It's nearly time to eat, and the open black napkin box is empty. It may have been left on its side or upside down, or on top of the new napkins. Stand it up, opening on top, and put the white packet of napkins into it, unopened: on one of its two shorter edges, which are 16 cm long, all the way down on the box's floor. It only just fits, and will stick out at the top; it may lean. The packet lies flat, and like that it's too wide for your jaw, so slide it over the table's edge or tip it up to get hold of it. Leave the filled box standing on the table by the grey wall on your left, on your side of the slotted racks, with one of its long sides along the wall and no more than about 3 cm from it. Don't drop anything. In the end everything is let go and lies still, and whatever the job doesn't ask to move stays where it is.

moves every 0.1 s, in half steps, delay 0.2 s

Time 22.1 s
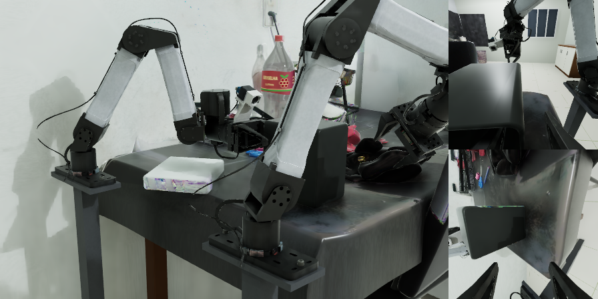C514 R582566511460567562546573450065 L528567542571499429429500429050

L509524507503492508460
L507522507503492506469
L508522505503492506488
L504520502501496506500
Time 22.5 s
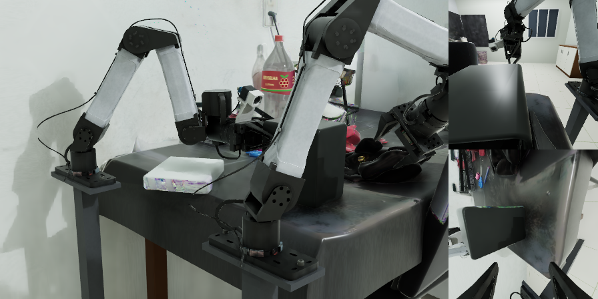C514 R582566511460567562546573450065 L529567542572499431431500428008

L500520500501498506500
L500520500501498506500
L502516500501498506496
L500514500501498506496
L500490500501498506496
L500468500501498506496
L500452500501498506496
L500442502
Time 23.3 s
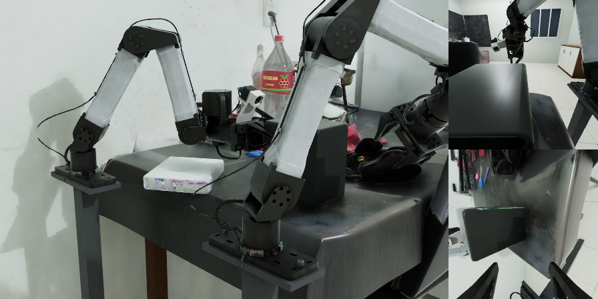C514 R582566511460567562546573450065 L530567542573499432432500427004

L498448504
L500452504
L500454504496500496496
L500456504497500494496
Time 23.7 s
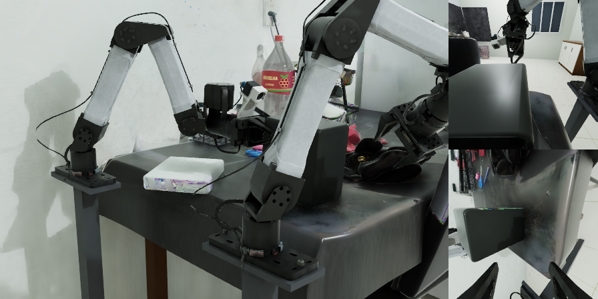C514 R582566511460567562546573450065 L530565542573504432432499427004

L498456504497500494496
L498456504495500494496
L498458504495500494496
L500460502495500492496
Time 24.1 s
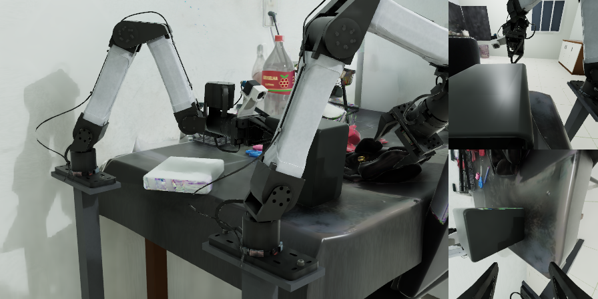C514 R582566511460567562546573450065 L530565542573506432432498427004

L500464500497500490496
L500466500499502488496
L500468500499502486496
L500472498501502486496
